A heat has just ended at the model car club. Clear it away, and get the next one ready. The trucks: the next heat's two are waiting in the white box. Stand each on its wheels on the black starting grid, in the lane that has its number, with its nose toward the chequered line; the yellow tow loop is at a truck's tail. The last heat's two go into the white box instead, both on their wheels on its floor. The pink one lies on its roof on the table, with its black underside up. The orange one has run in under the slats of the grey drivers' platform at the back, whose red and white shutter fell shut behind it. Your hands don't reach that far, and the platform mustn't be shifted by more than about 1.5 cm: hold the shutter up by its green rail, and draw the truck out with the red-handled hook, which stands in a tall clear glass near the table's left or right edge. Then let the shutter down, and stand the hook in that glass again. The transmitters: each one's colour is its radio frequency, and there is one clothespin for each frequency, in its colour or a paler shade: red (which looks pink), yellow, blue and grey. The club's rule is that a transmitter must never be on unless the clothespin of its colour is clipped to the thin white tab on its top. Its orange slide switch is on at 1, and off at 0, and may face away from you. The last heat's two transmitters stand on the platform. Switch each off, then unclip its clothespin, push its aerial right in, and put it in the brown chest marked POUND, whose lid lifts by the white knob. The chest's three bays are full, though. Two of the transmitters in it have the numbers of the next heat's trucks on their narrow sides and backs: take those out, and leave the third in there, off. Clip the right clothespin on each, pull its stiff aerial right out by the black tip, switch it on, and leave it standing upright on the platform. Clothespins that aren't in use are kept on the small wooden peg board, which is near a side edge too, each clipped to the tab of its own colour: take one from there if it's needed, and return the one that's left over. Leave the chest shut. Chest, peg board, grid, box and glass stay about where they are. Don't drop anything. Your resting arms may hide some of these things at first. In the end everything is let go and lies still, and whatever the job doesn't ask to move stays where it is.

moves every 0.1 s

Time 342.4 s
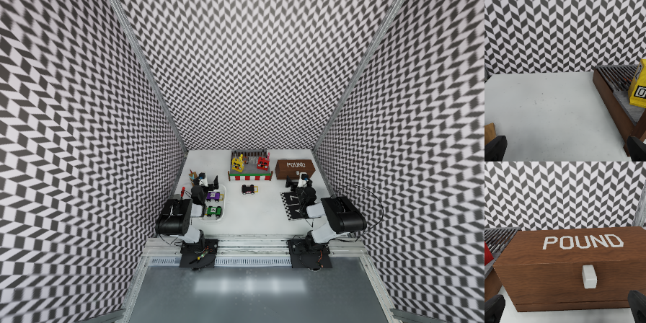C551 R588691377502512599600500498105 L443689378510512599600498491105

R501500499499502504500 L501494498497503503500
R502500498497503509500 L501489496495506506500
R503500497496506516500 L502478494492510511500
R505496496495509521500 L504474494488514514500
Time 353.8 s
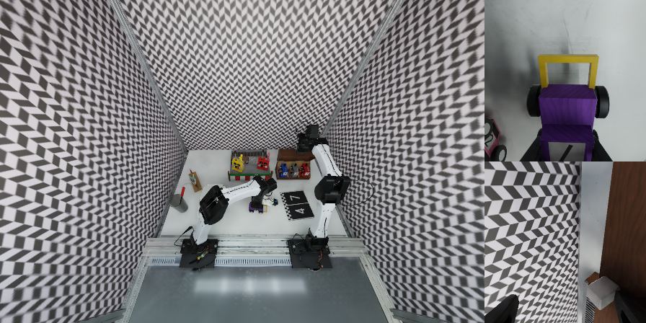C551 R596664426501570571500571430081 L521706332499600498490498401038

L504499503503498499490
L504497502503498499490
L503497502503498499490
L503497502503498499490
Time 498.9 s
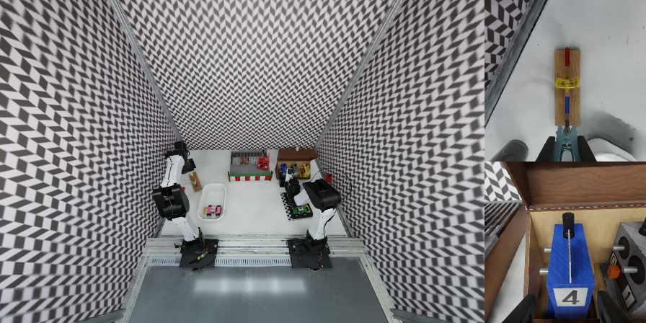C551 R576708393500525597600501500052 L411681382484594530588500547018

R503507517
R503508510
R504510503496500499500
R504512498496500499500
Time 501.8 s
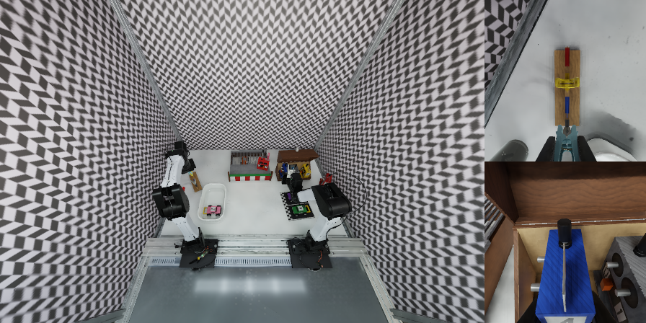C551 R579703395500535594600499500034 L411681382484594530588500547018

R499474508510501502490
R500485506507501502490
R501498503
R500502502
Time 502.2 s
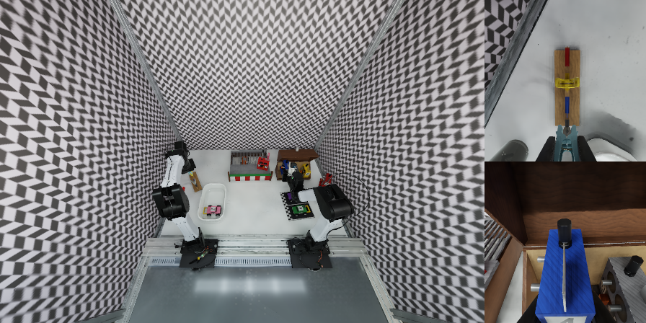C551 R578697396500528596600500500034 L411681382484594530588500547018

R500503502
R500504501
R501505501
R500506500
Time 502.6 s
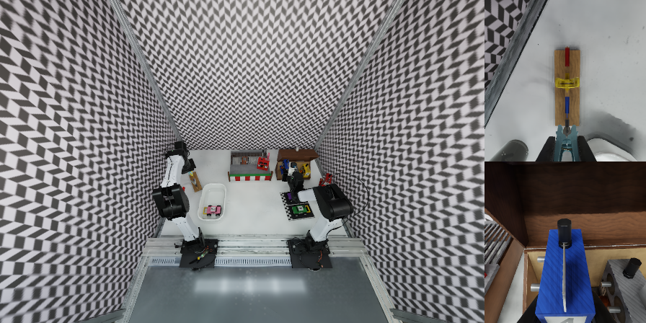C551 R579696397501526597600500499034 L411681382484594530588500547018

R500506500
R500506500
R500506499
R500506499
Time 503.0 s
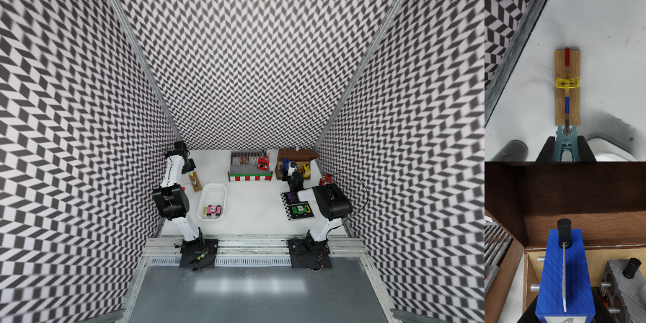C551 R579696397501525597600501499034 L411681382484594530588500547018

R500506498
R500506498
R499505487497500499490
R499504475497500499490
R500504461497500499490 L510497496501506500500
R500501450497499499490 L521493492501512500500
R499497454 L527492490501515500500
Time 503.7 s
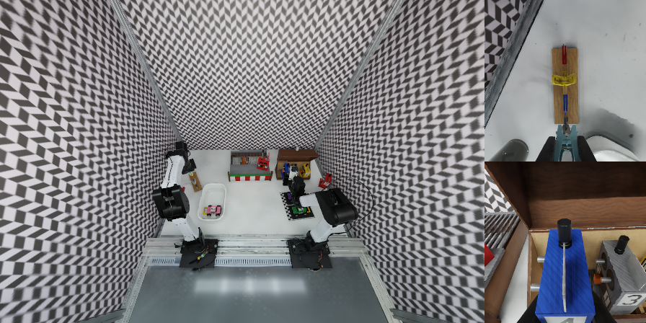C551 R579697387501527596600500499034 L414680381485594532590500543018

R494495456 L532489489501519500500
R488498455 L532491488500520499500
R486503454496500498490 L531495487499520499500
R485505454495500498490 L532497484498520499500
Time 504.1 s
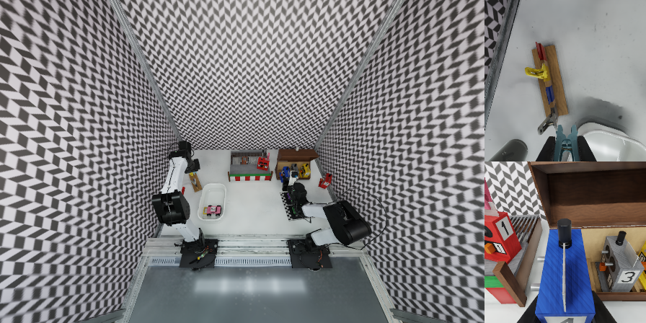C551 R573691376498523597600502502034 L422675380490592537596500527018

R486506456494500498490 L533497483497521499500
R486509456493499497490 L532496483497521499500
R489513457493492496490 L536494482498523499500
R493518457492486495490 L541493480498526499500
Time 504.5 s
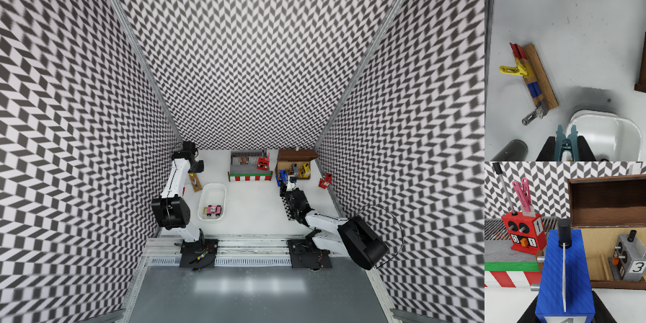C551 R566686365491521597600504508034 L432672377497592538600500507018

R499522468492488494490 L532496482497520499500
R494523469492483493490 L533495482497521499500
R490524469492478493490 L534495481497523499500
R492525472492481493490 L528496484498519499500
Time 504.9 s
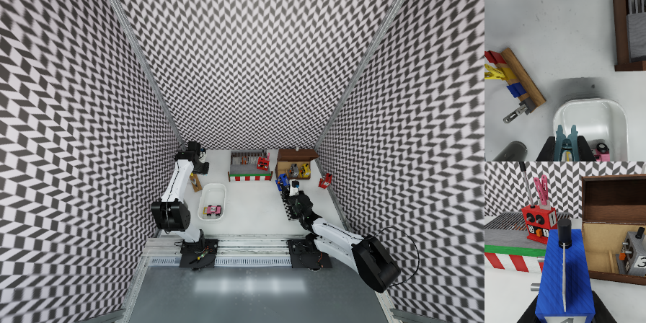C551 R565685358479521595598503521034 L442670373505593537599500487018

R488523470493478493490 L533492483499521499500
R483525468492475493490 L535490482499523499500
R480527464492471493490 L543489480499527499500
R478525463493469493490 L546487479500529498500
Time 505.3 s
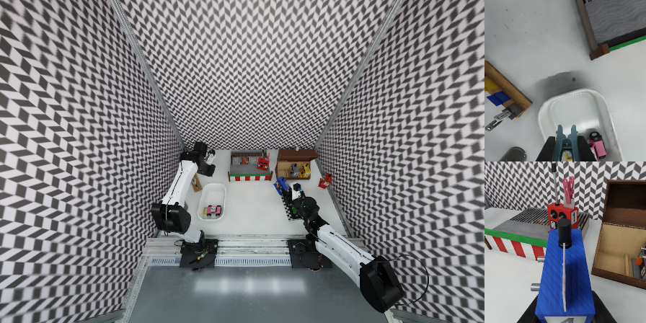C551 R563684352461520590592501539034 L453668369512593535594501465018

R473527465492467493490 L545487479500529498500
R470529467492465493490 L545488479500529498500
R467527470492465494490 L545489479500529498500
R465521473494465495490 L545492479500530498500
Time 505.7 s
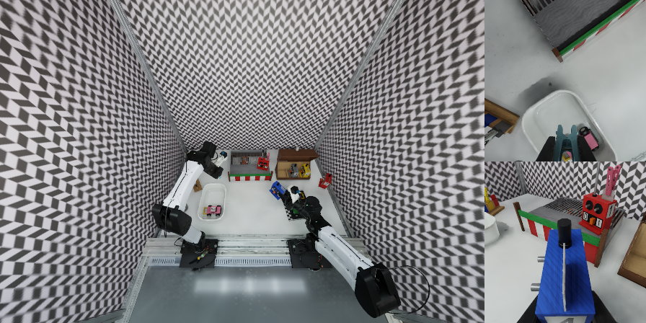C551 R556688346440526576578500562034 L467664364522592531580501440018

R462513477496465497490 L544495479500530498500
R461502483500465499490 L544497480499529498500
R459495489503466500490 L545499481499529499500
R458490492505466502490 L545500481498529499500
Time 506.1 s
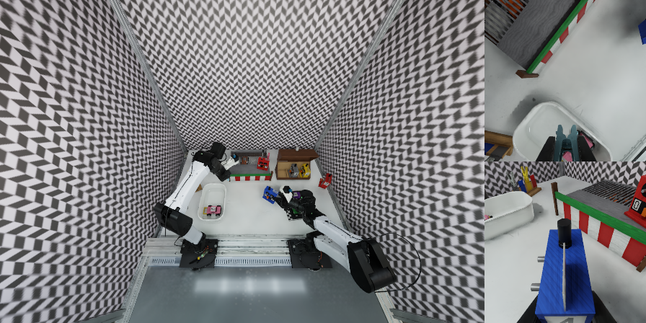C551 R546692345422533553558504582034 L480662359531592526560502420018

R457490495505466502490 L545502481498530499500
R455492494504465502490 L544503480497530499500
R456494493503465502490 L544502480497530499500
R457496492502466502490 L544502479497529499500
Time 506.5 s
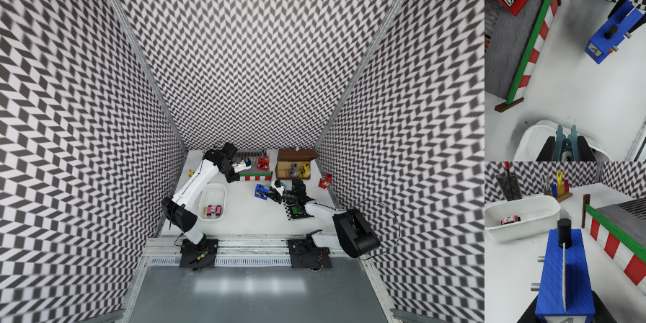C551 R533689350410530531533501595034 L494661354536592517535503406018

R459499490501466501490 L544502479497529499500
R462503486498467500490 L542503479497528499500
R474506482496474500490 L530504483497522499500
R488509476494482500490 L526506486497516500500
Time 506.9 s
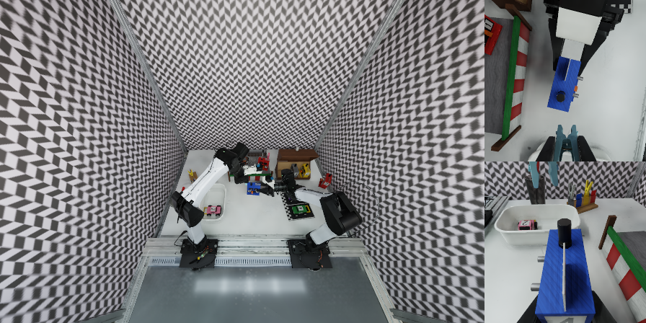C551 R522687354405529511509495599034 L506661350540591509512504401018

R498510473492488500490 L523507488496512500500
R500510475492491500490 L524506490496510500500
R500509477492492500490 L522508491496508500500
R500509478492492499490 L517508492496506500500
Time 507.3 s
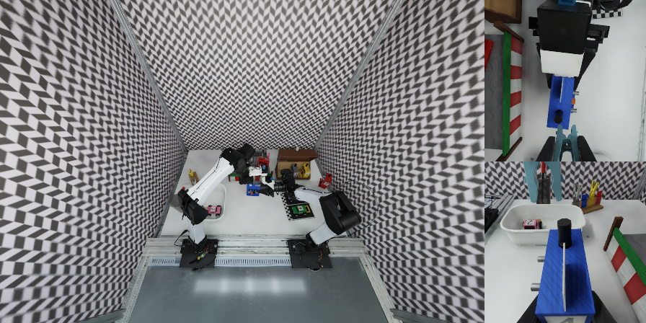C551 R521687353404528507506494600034 L513661349540592506504504400018

R500509478492492499490 L514508493496504500500
R501508481492494499490 L514507495496503499500
R501506486493496500490 L514507496496502499500
R501505491495498500490 L514507497496502499500
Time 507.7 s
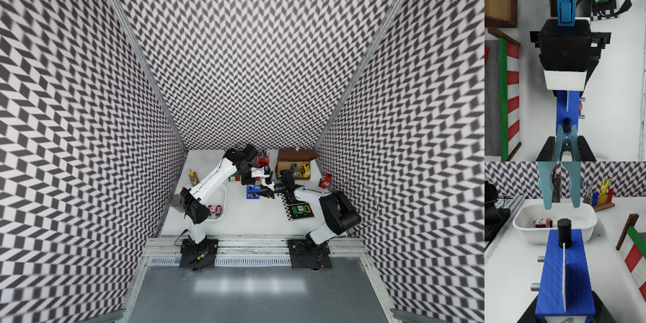C551 R521689349404529501501499600034 L515662348540592504501504400018

R501504494497499500490 L515507497497502499500
R501503496 L513506497497501499500
R501502498 L510506497497500499500
L507505498497500499500
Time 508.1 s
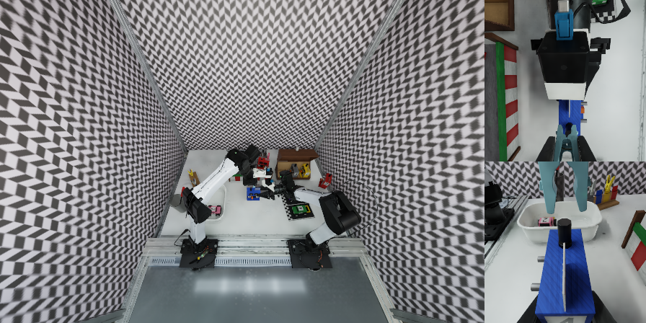C551 R521690348404529499500502600034 L517663347540592503500504400018

L506505499497500499500
L506505499497500499500
R500498501 L506505499497500499500
R500498501 L506504499
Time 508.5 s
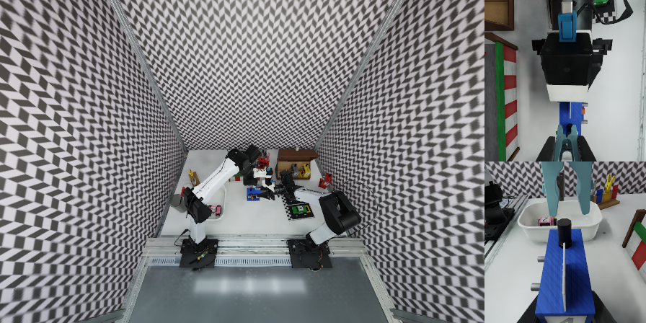C551 R521690347404529499500502600034 L518664348540592503501503400018

L505502498
R500498501 L503500498
R500498501 L502498499
R500498501 L501499500
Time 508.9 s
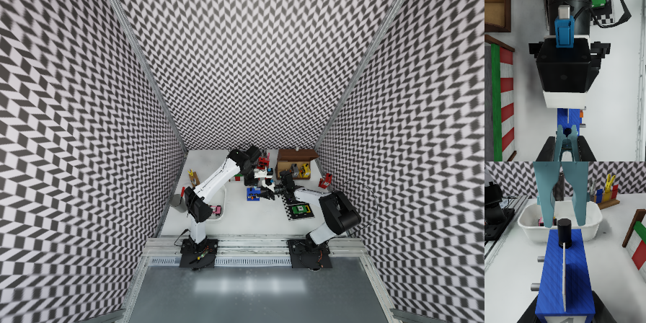C551 R521690347404529499500502600034 L519664347541591501501501400018

R500498501 L500499500
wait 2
L501504500499500501500
L503508500
L505512500498500502500
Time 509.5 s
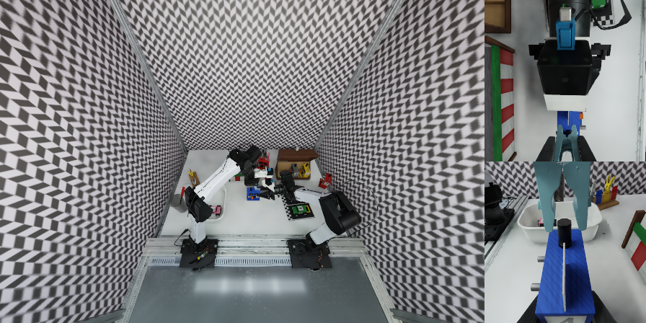C551 R521690347404529499500502600034 L520664347541591501501501400018

L505514499
L503514499
L501514499
L499514499
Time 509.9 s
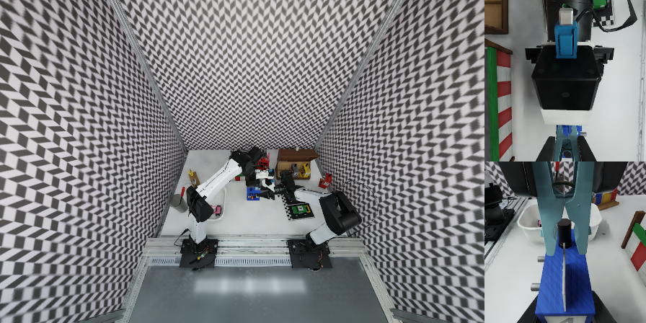C551 R521689347404529499500501600034 L521667347540591500500500400018

L499513499
L498511499
L499509499
L498508499
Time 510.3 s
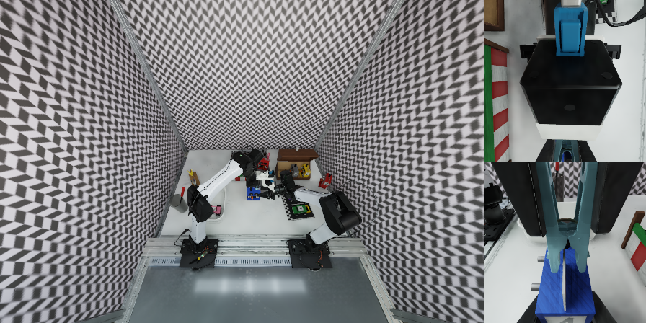C551 R521689347404529499500501600034 L521671348540592499500499400018

L497505498
L497501498
L497499498
L497499498
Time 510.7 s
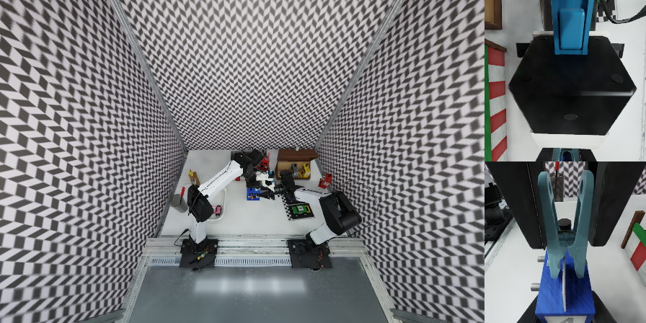C551 R521689348404529500500501600034 L521672348539592499500498400018

L497498498
L497498499
L497496499
L497496499
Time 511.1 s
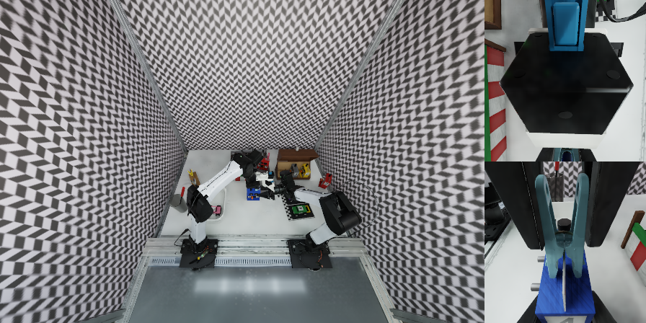C551 R521689348404529500500501600034 L521672347540592499500499400018

L498497500
hold
L499502501
L499502501
L499502501
L499502501
L499502500
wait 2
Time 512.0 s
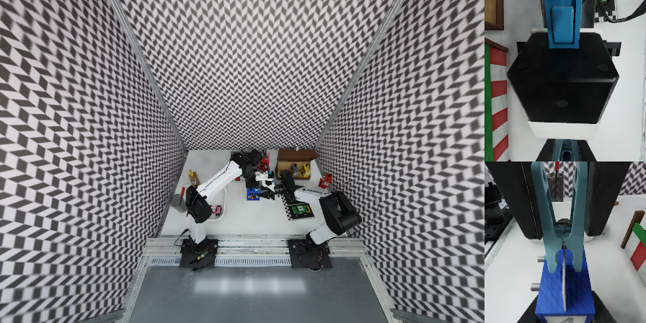C551 R521689348404529500500501600034 L521671347540592500501500400018

hold
L500501500499500500534
L500501500499500500534
L500501500499500500520
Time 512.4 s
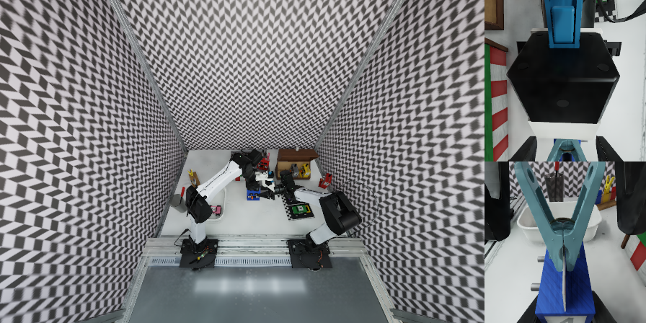C551 R521689348404529500500501600034 L521671347540592500501500400051

hold
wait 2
L493491500
L486480500
L484476500
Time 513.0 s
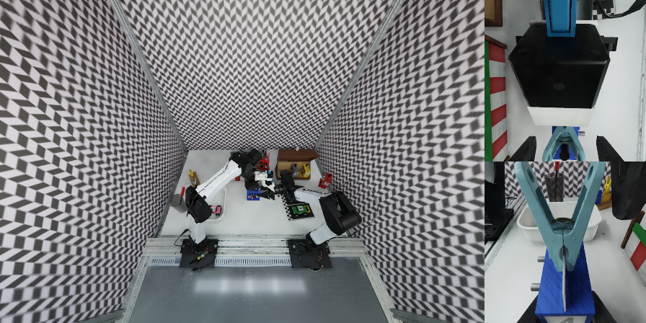C551 R521689348404529500500501600034 L519669347539592500501499400052

L483476501
L479488498
L475495496
L472501496500503495500
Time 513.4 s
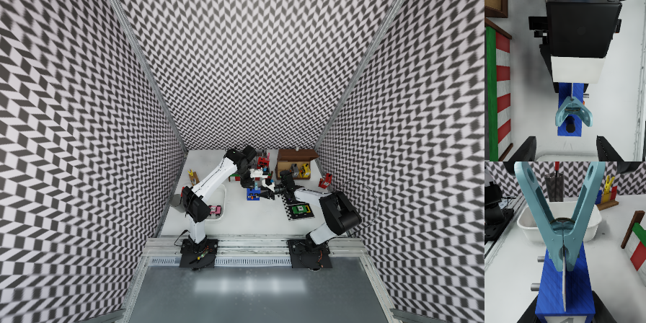C551 R521689348404529500500501600034 L512667348538593498503497400052

L472504496501503490500
L484504498503503482500
L497502501505503476500
L508501503506504471500
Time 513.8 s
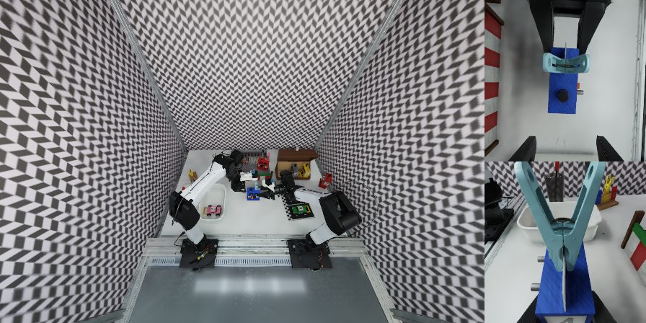C551 R521689348404529500500501600034 L503673346547588496504493400052

L512499504506504469500
L513498506507504468495
L513496506508503467495
L514490506508504474500
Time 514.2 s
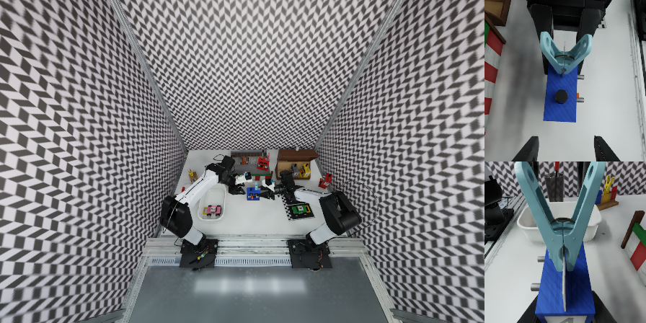C551 R521689348404529500500501600034 L502678345567574497504492400047

L513487506508504476500
L512486506508503477500
L508492502507503478500
L506493502506502478500
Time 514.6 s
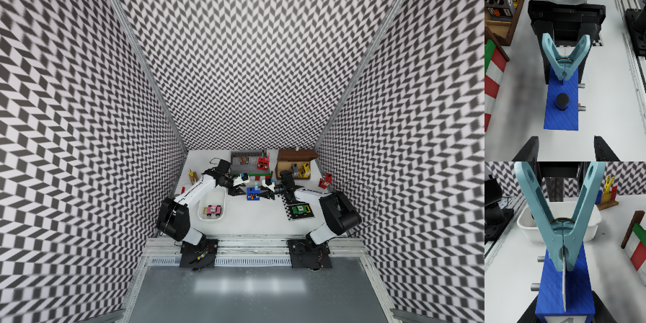C551 R521689348404529500500501600034 L504680346579562498502493400047

L507491503506502477500
L506490503506502477500
L506487503506502482500
L506484503506502487500
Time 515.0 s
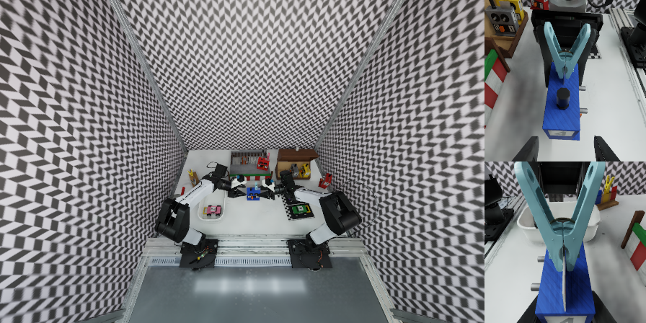C551 R521689348404529500500501600034 L504682346587549499502494400047

L506482503506502490500
L504485501505502493500
L503489500504501495500
L502490499503501495500
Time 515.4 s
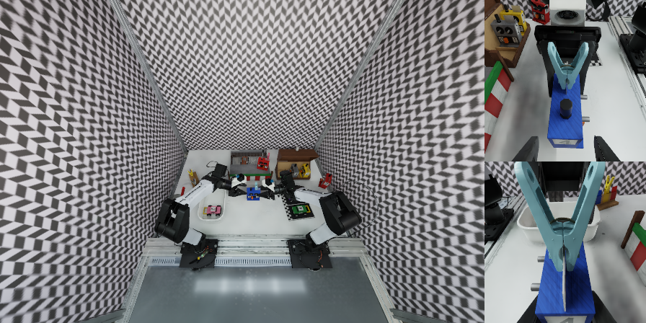C551 R521689348404529500500501600034 L505679347589545499501497400047

L501492499502501496500
L501495500
hold
hold
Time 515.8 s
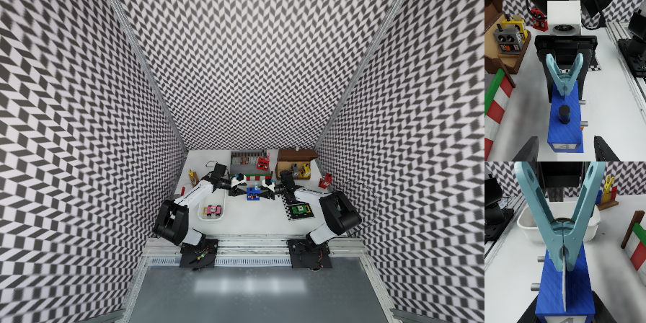C551 R521689348404529500500501600034 L505678347591542499500499400047

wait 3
L503501500
L507501500
L513500501
L518500502
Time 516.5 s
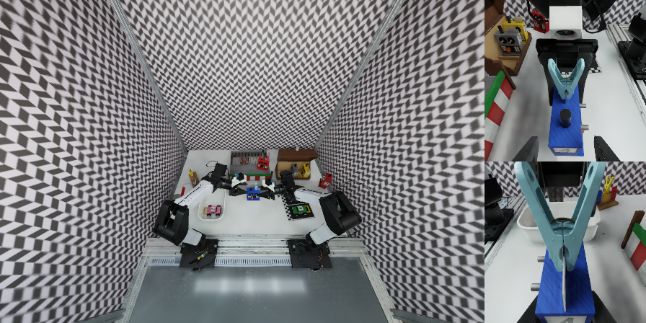C551 R521689348404529500500501600034 L507677346591541499500498400047

L523501503501499501500
L524502506502498502500
L517503508502497502500
L510503509502497502500
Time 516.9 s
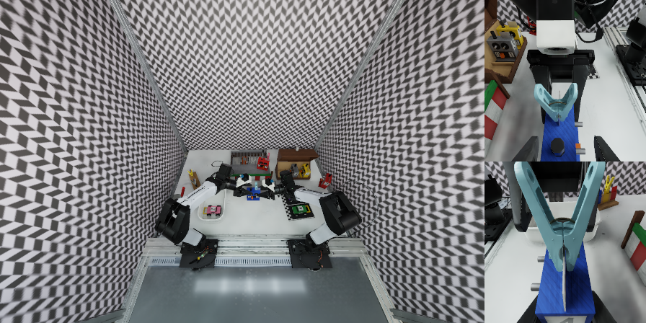C551 R521689348404529500500501600034 L513676345591541498499498400047

L505502509502497502500
L504503508501497502500
L503503507501498502500
L503503506501498502500
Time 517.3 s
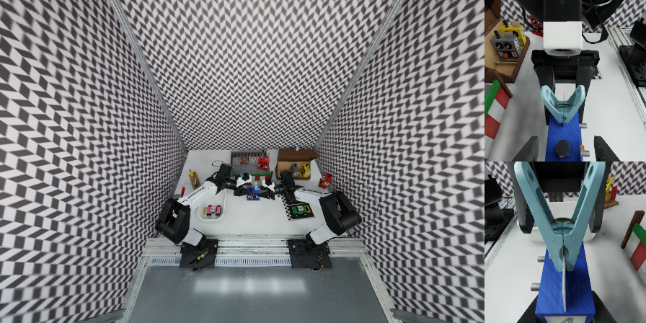C551 R521689348404529500500501600034 L513677346591541499500498400047

L503502505
L503499504
L502497503502500500460
L501497502502500500460
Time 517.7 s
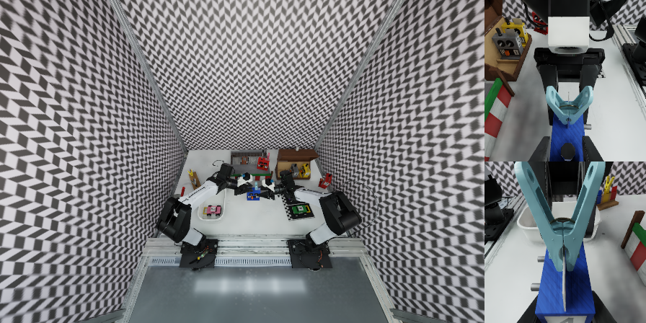C551 R521690348404529500500502600034 L514677347591542501501499400019

L500499501501500500474
L500499501501500500490
L500499501501500500491
L500499501501500500491
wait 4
L500497501
L500494501
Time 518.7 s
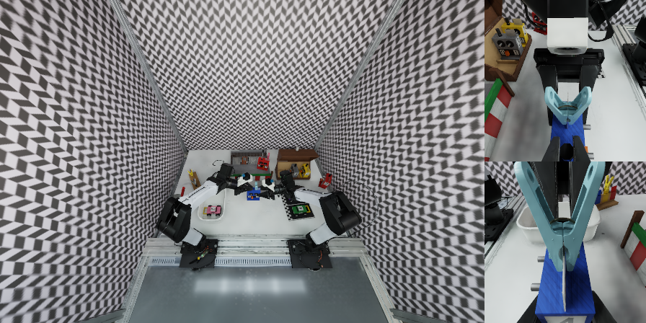C551 R521689348404529500500501600034 L514677347591542501501499400010

R500503500 L500491500
R500507500 L500489500
R500510499 L500487500
R500514499 L500486499
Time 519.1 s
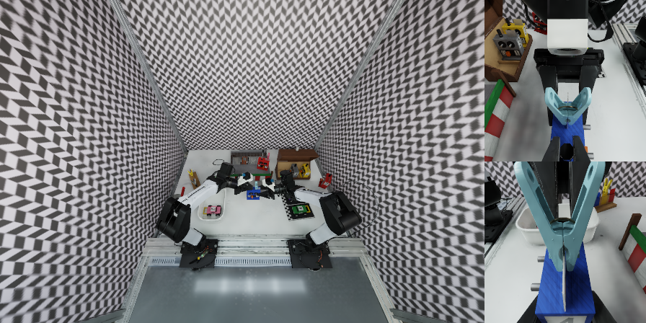C551 R521689348404528500501500600034 L514676348590543501501500400010

R500518498 L500485499
R500521498 L500484499
R500522498 L500482499
R500522498 L499481498
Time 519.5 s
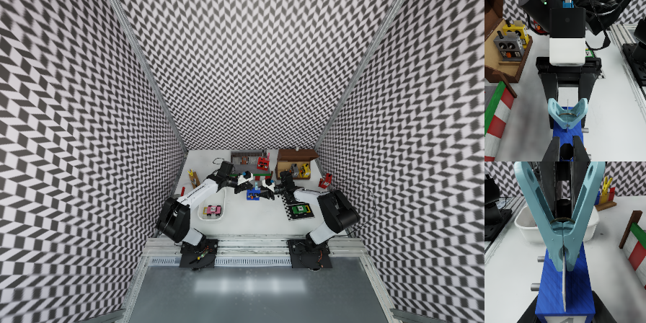C551 R521691348404527501501501600034 L514674348590544500501500400010

R500521498 L499481498
R500521497 L499481498
R500522497 L499480498
R500522497 L499479497
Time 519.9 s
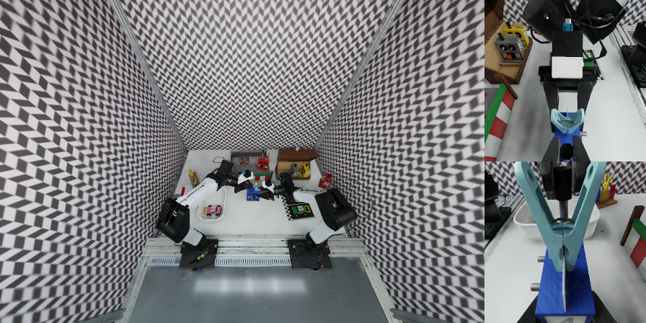C551 R521694348404527501501501600034 L514672348590544500501499400010

R500522497 L499479497
R500522497 L499479497
R500522497 L499483497
R500522497 L499487497
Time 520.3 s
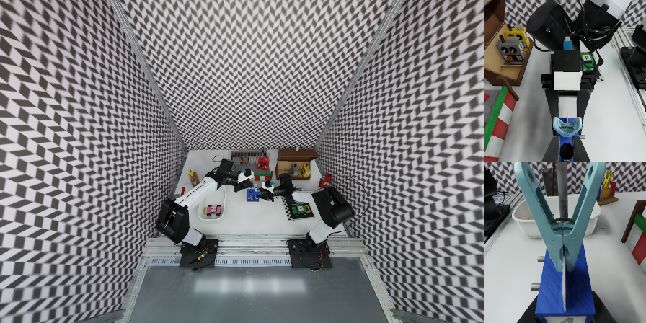C551 R521697348404527500501501600034 L514670348590544500501499400010

R500517497 L499490497
R500513497 L499492497
R500509497 L499492497
R500508497 L499492497
R500508497 L499492497
R500508497 L499491497
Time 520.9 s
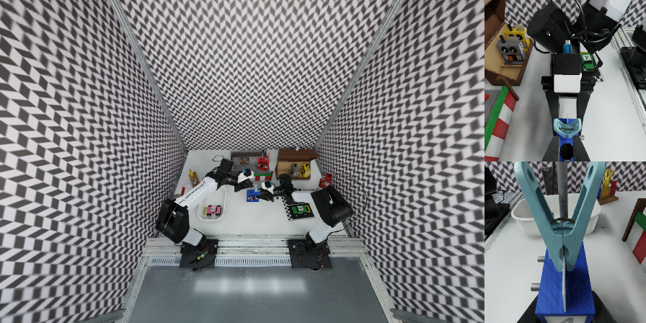C551 R521697348404527500501501600034 L514669348590544500501499400010

R500508497 L499492497
R500507497 L499494498
R500507498 L499496499
R501506499
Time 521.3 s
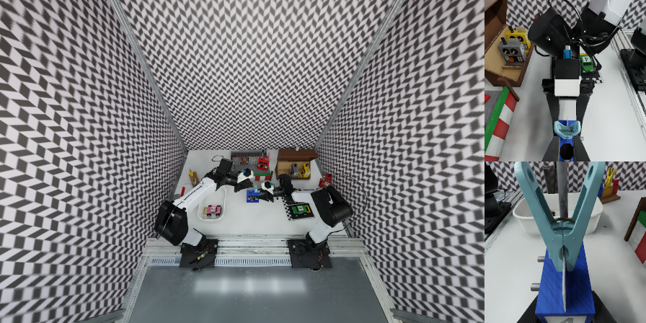C551 R521698348404528500500501600034 L514668347590544501502499400010

R501505500 L501498499
R501505500 L501498499
R501505500 L501498499
R501505500 L501498499
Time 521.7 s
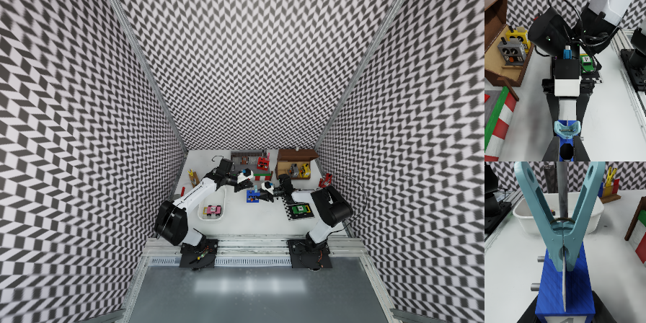C551 R521698348404528499500501600034 L514668347590544501502499400010

R501504500 L501498499
R501504500 L501497499
R501504500 L501497499
R501504500 L501497499
R501503500 L501497499
R501503500 L501497499
R501503500 L501497499
R501503500 L501497499
R501503500 L501497499
R500503500 L501497499
R500503500 L501497500
R501502500 L501499500
R501500500 L501500500
L501500499500501499527
L501500499500501499527
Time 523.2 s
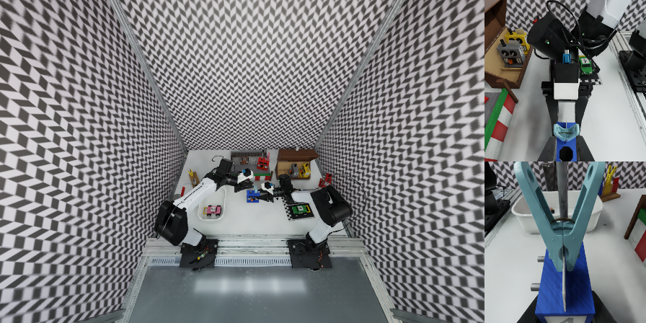C551 R522701347405530500500501600034 L514667347591541500500500400026

L500502500500500500520
R497485503500499503490 L497512502498498505500
R495479505503498505490 L496518503496496507500
R495479505503498505490 L495519503496496508500
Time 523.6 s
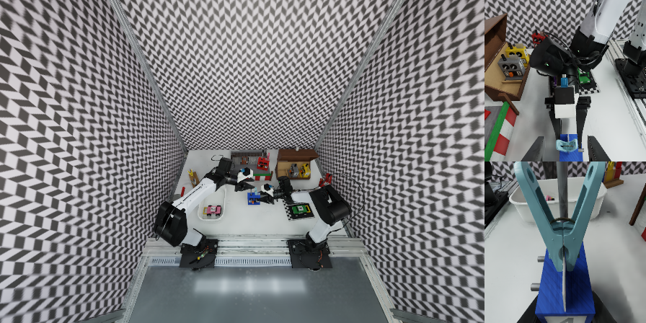C551 R522704347406533500501504600034 L515664346593537499498502400036

R495479505503498505490 L495519503496496508500
R496482502502498505490 L496517503497497507500
R497486500501498504490 L483516502498498505506
R499492499 L469514502499499503506
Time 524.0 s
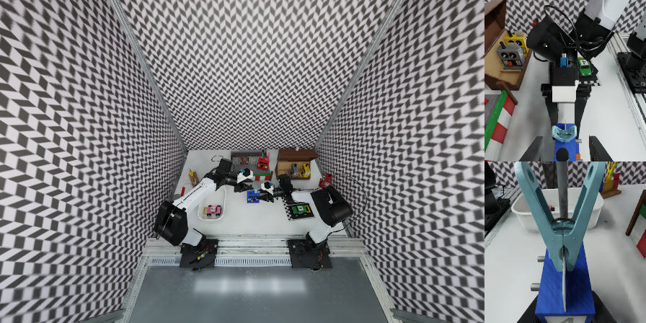C551 R521699347405530499500502600034 L512668348591542501501499400040

R499497500 L468510501
R500498501 L470518494500502500536
R500498501 L475526488500504499536
R500498501 L480527486499505498519
